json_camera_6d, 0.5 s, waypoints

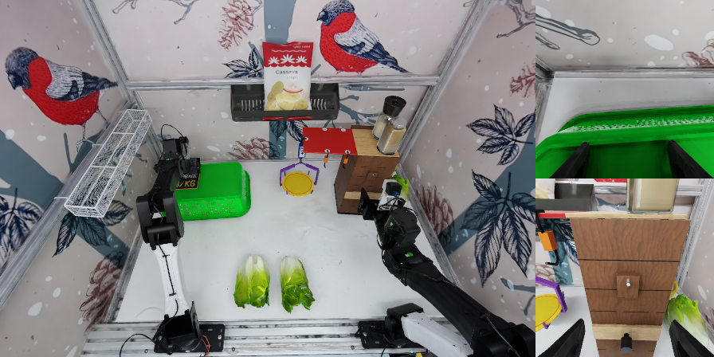R 347 44 794, 7 -71 70, 100 5 -6, 78. L -336 -57 1076, 0 -8 100, 100 -1 0, 69. Camera 884, -1 -66 -75
{"right": {"position": [0.347, 0.044, 0.794], "rotation": [-0.009, -0.705, -0.709, 0.997, 0.045, -0.057], "gripper": 0.078}, "left": {"position": [-0.336, -0.057, 1.076], "rotation": [-0.014, -0.997, -0.080, 1.000, -0.014, 0.000], "gripper": 0.069}}

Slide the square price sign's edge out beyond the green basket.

{"right": {"position": [0.347, 0.045, 0.794], "rotation": [-0.009, -0.706, -0.709, 0.997, 0.045, -0.057], "gripper": 0.078}, "left": {"position": [-0.356, -0.028, 1.054], "rotation": [-0.200, -0.976, -0.085, 0.963, -0.212, 0.169], "gripper": 0.070}}
